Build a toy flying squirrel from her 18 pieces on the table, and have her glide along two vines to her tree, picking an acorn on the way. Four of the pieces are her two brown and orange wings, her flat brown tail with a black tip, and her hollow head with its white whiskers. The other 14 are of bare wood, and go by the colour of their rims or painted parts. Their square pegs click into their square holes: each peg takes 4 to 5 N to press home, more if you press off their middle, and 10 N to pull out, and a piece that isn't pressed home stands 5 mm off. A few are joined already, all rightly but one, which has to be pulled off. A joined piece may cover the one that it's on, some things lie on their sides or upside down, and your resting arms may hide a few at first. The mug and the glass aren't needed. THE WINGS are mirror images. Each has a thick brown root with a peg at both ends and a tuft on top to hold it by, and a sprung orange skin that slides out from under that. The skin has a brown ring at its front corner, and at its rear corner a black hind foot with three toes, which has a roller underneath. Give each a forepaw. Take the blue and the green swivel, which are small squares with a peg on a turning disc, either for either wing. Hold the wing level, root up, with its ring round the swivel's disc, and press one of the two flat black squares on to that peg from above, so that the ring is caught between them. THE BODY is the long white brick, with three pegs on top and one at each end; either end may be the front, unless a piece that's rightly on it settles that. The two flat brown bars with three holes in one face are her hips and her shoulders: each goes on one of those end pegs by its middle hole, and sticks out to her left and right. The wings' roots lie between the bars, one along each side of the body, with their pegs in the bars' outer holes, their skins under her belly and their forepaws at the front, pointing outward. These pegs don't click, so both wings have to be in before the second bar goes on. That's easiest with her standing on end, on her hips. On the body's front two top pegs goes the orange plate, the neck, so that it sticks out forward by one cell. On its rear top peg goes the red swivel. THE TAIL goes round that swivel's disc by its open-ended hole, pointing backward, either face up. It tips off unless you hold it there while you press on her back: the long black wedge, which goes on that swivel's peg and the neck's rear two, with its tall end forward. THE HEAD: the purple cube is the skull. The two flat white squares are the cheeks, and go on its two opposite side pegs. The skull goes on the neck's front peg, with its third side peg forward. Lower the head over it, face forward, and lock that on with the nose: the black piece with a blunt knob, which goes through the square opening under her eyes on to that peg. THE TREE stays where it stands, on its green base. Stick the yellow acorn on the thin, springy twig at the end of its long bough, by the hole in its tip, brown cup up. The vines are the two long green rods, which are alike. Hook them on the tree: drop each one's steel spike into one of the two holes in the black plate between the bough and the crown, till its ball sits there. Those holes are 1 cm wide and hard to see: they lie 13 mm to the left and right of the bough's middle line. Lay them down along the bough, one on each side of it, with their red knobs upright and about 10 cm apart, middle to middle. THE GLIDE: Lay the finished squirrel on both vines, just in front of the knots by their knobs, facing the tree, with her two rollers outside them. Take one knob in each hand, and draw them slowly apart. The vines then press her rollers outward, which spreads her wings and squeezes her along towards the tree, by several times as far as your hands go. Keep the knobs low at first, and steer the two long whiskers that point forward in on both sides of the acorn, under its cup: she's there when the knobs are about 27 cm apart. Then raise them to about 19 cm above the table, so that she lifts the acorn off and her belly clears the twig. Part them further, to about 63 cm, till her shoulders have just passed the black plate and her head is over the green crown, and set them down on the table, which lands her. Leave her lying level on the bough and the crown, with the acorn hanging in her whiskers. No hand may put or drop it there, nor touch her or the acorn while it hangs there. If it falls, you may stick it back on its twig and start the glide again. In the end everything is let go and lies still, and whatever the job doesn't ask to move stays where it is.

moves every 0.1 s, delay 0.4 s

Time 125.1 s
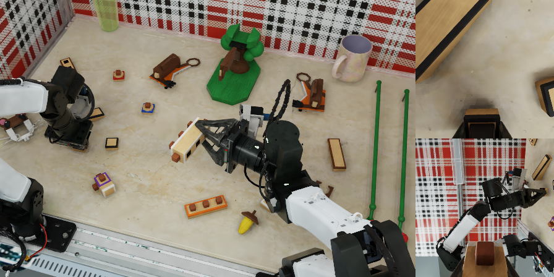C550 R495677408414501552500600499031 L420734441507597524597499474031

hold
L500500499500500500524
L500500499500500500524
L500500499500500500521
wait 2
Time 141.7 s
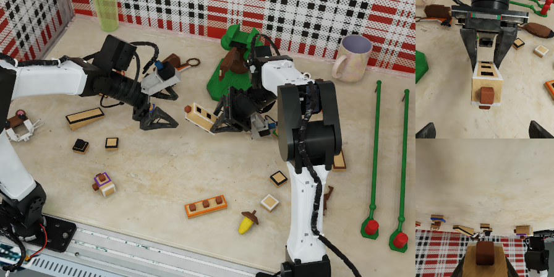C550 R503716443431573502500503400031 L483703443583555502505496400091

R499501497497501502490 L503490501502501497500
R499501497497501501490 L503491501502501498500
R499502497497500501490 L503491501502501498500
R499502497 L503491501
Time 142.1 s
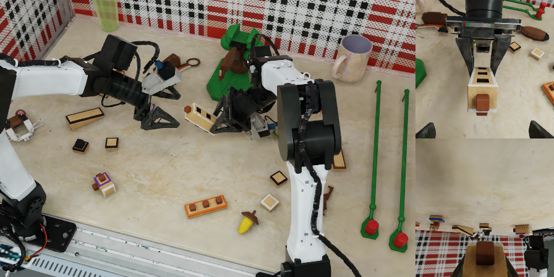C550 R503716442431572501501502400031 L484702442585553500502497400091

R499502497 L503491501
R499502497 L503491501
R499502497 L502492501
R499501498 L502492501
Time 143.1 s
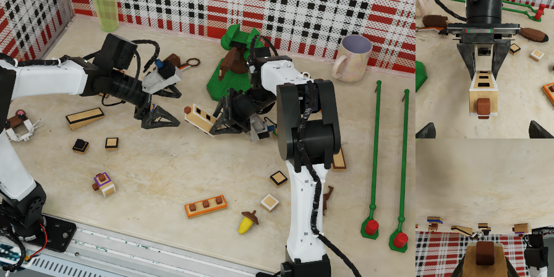C550 R503716442430572499500500400031 L485701442585552500502498400091

R501500501 L506498500
L511503499501501498500
L516508500
L519514502499500498500
L519516503
L513512504499497499500
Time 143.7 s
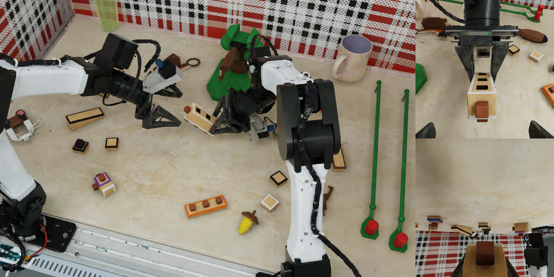C550 R503716442430571499500499400031 L486700441586552500500499400091

L511509505499497499500
L510508505500496499500
L509511505499496501500
L506511505499496501500
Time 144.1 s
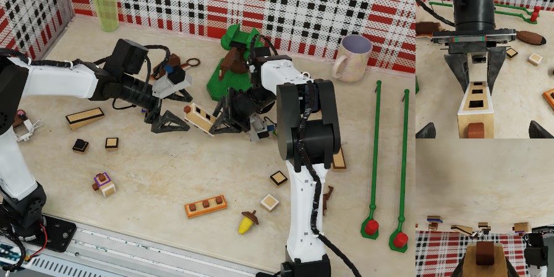C550 R503716442430571499500499400031 L492703440587550497497500400091

L505510505499496502500
L506510506499495501500
L507510505499496502500
L506509506499496502500
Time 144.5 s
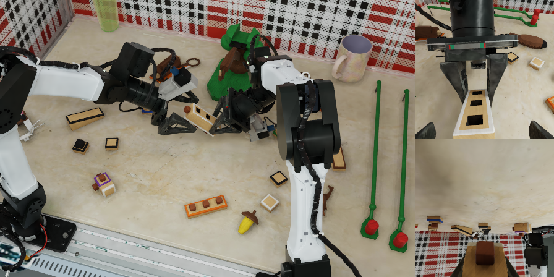C550 R503716442430571499500499400031 L495704440588548496496500400091

L504508507499496502500
L503504508500496501500
L502503507500496501500
L501503506500496501500
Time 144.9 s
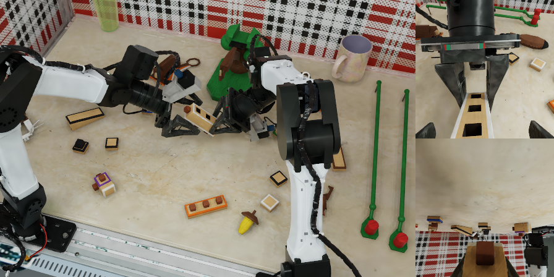C550 R503716442430571499500499400031 L497706440588548496496499400091

L501503506500496501500
L501503506500496501500
L501504506500496501500
L500504506500496501500
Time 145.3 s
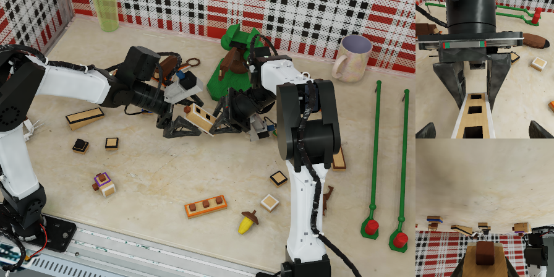C550 R503716442430571499501499400031 L498706440587548496496499400091

L500504506500496501500
L500505506499496501500
L500505505499496502500
L499505505499496502500
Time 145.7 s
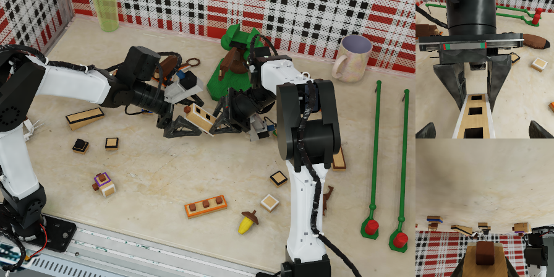C550 R503716442430571499501499400031 L498706440588548497496500400091

L499505505499496502500
L499505505499496502500
L499505505499496502500
L499506505499496502500
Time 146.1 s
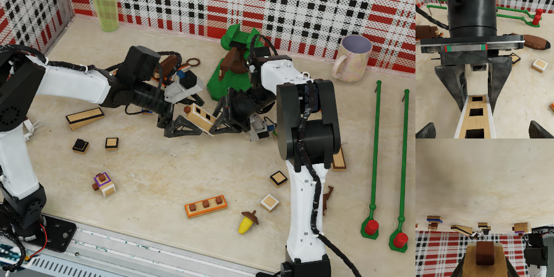C550 R503716442430571499501499400031 L498706440588548497497500400091

L499505505499496502500
L499505504499497502500
L500505504
L500504503
L499504503
L500504503
L500504503
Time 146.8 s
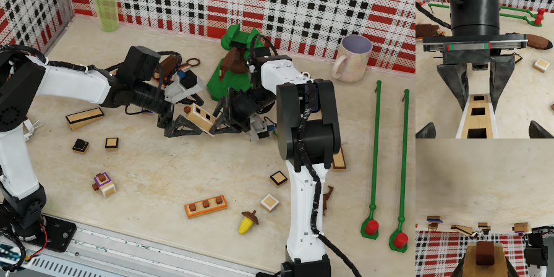C550 R503716442430571499501499400031 L498706441588548498498500400091

L500504503
L499504503
L500504503
L500504503
L500503503
L499503503
L499503503499497501500
L499503503499497501500
L499503503499497501500
L499503502
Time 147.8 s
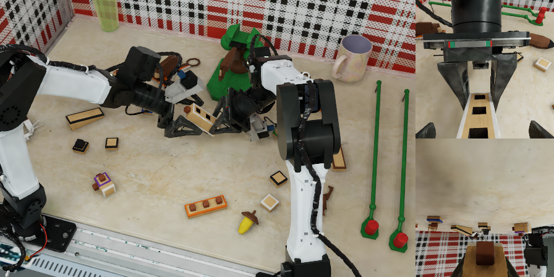C550 R503716442430571499501499400031 L498707441587549498498499400091

L499503502
L499502501
L499502501
L499502501
L499502501
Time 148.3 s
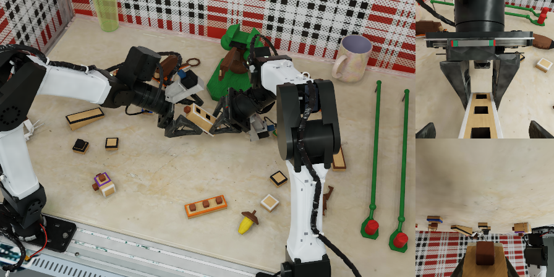C550 R503716442430571499501499400031 L498707441587549499500499400091

L499502501
L499502501
L499502501
L499502500
L499502499
L499502499
L499502499
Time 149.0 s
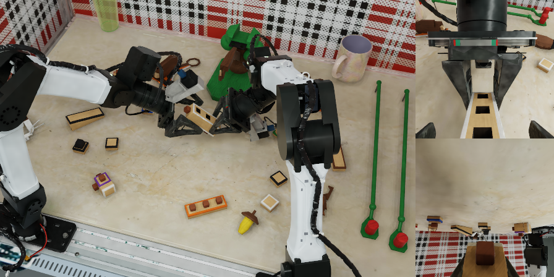C550 R503716442430571499501499400031 L498707442587549500501499400091

L499502499
L499502499
L499502499
L499502499
L499502499
L499502499
L499502499
L499502499
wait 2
L500501499500500500460
L500501499500500500460
L500501499500500500460
L500501500500500500460
L500501500500500500460
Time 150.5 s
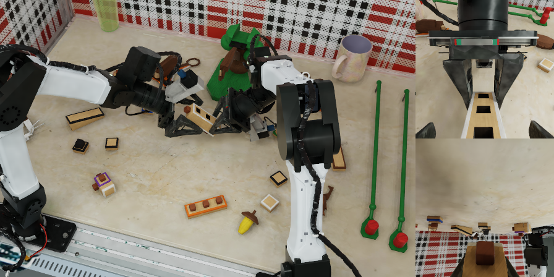C550 R503716442430571499501499400031 L498707442587549501501499400082

L500501500500500500470
L500501500500500500470
L500501500500500500470
hold
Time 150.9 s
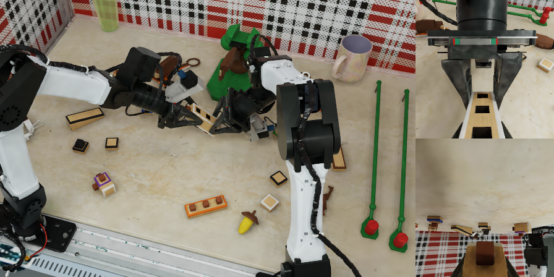C550 R503716442430571499501500400031 L498707442587549500501499400031

hold
hold
hold
R500500500501500500520
R500500500501500500520
R500500499500500500518
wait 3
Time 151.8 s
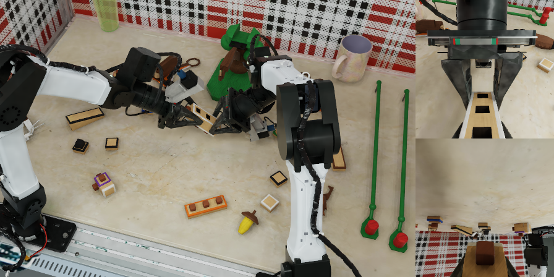C550 R503716442430571499501499400040 L498708442587549500501499400031

R503496499
R507493499
R515484499
R523475500
R524474501 L495496501
R519478498 L489493501
R510486494 L472492513497493504490
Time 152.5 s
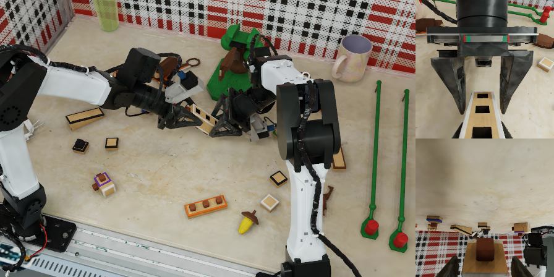C550 R503716442430571499501499400049 L498708442587550500501499400031

R504489494 L457490522494488509490
R502491497 L443489533492481513490
R502491499 L438490538490478516490
R502491500 L437491539490477518490
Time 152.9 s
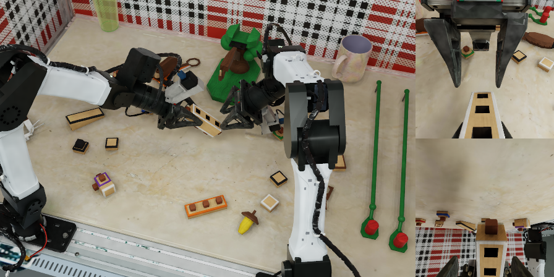C550 R510711443430571500500500400049 L497708442587550501502498400031

R502491500 L436493538488476519490
R502491500 L434495536487476520490
R502491500 L433496534487475521490
R502491501 L432499534485475521490
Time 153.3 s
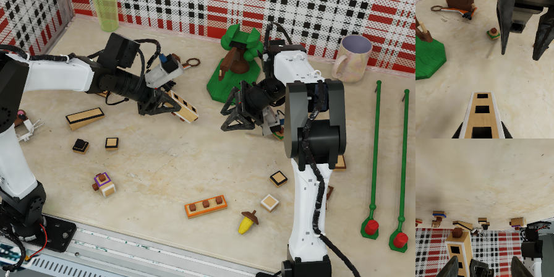C550 R510710442430571498501498400050 L482706454579559513522492403031

R502491501 L431505532483474522490
R502492501 L430507531482474522490
R501493500 L430506529481473521490
R501493500 L430504528482473521490
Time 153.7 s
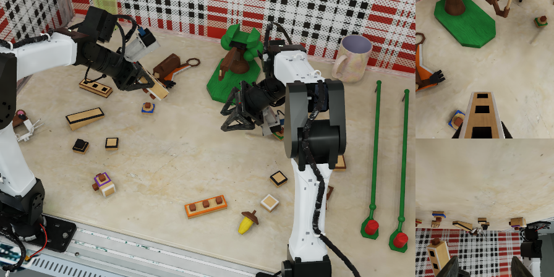C550 R510710442430571498501498400050 L463702469564572527548490413031

R501493500 L429502527482472520490
R501493500 L434505521482474519490
R501493500 L438507517483476518490
R501493500 L454516504485482514490
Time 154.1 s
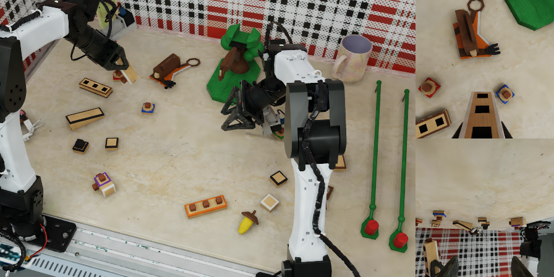C550 R510710442430571498501498400050 L444702485541585532571492430031

R501494500 L468523494487488510490
R501495500 L481523486490493506490
R501498500 L488519486492496504490
L491514488494497503490
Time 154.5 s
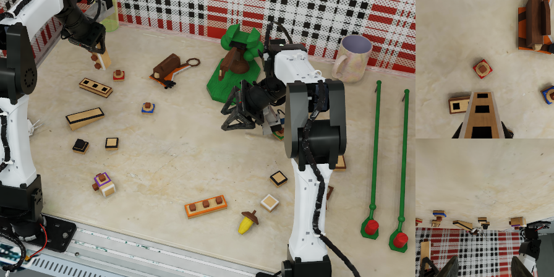C550 R510710442430571498501499400050 L427702498519593531587498450031

L492507492496497502490
L493504494497497502490
L493503493496498502490
L493504492496498502490
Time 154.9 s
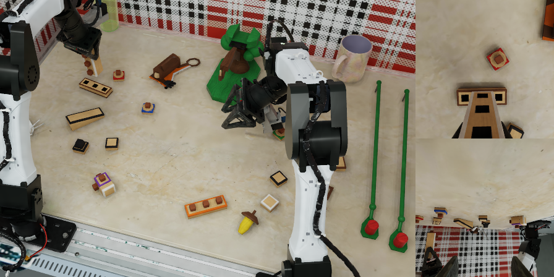C550 R510708442430571499501500400050 L422708498513596525590500456031

L493504491496498502490
L493504491496498502490
L493504491496498502490
L493503491496498502490
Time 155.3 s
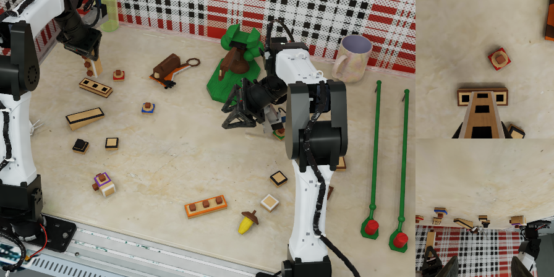C550 R510708442430571499501500400050 L422709498512596526590500456031

L493503492496498501490
L494502492496498501490
L495502492496499501490
L495502492496499501490
L494502492496499501490
L494502492496499501490
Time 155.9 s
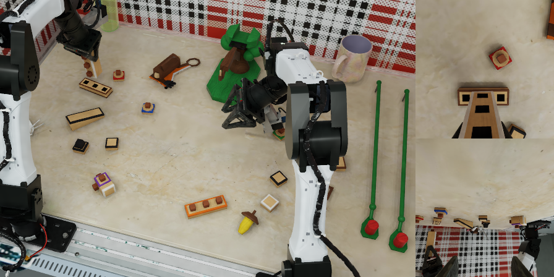C550 R510708442430571499501500400050 L422709498511596525590501457031

L495502492496499501490
L495502492496499501490
L494502492496499501490
L494502492496499501490
L495502492496499501490
L495502492496499501490
L494502492496499501490
L494502492496499501490
L495502492496499501490
L495502492496499501490
L495502492496499501490
L495503492496499501490
L495505492496500501490
L496507493496500501490
L496510493496500501490
L497513494496500501490
L497513495497500501490
L497512497
L497512498
L497510499
L498507499
L498506500
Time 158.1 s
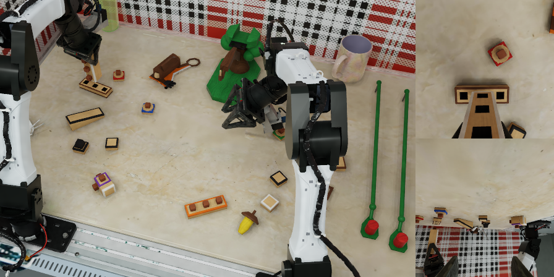C550 R510708442430571499501500400050 L421712496511597523590500457031

L497505499
L497505498
L497504498
L497504497
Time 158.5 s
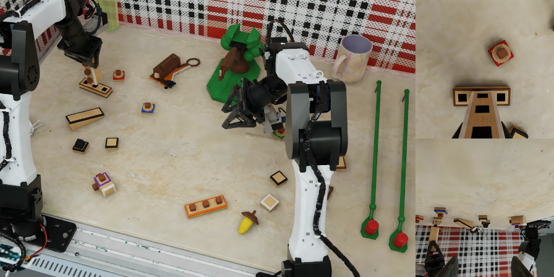C550 R510708442430571499501500400050 L421714496511597523590500457031

L497504497
L497504497
L497504497
L497503497
L497503498
L497502498
L498502498
L497502498
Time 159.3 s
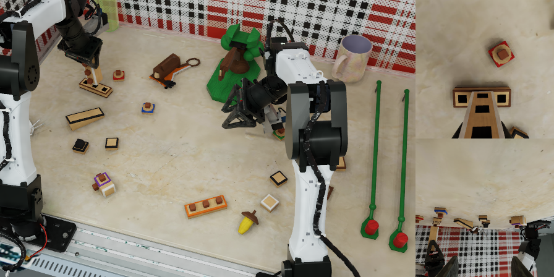C550 R510708442430571499501500400050 L421714496511597523590500457031

L498502498
L498502498
L497502498
L497502498
L498502498
L497502498
L497502498
L497502498
L498502498
L497502498
L498502498
L498502498
L498502498
L498500498
L498498498
L498494498
L498489498
L498491498
L498494500
L499500500
L499503500
L499504500
L499505500
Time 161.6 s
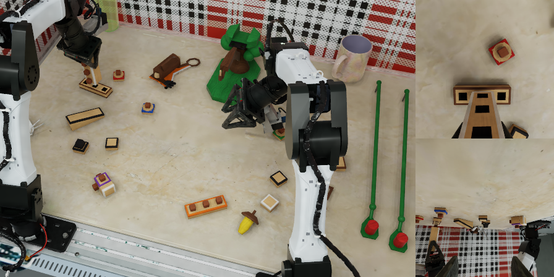C550 R510708442430571499501500400050 L421714496511597522590500457031

L499505500
L499504500
L499503500
L499502500
L499502500
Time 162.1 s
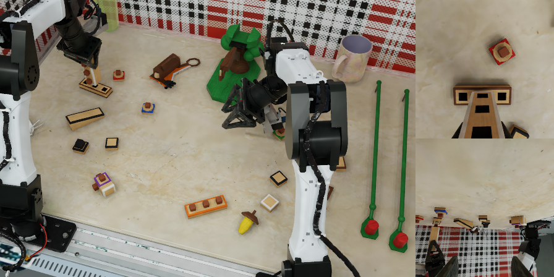C550 R510708442430571499501500400050 L421714496511597522590500457031

L499502500
L499502500
L499502500
L499502500
L499502500
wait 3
L500502499
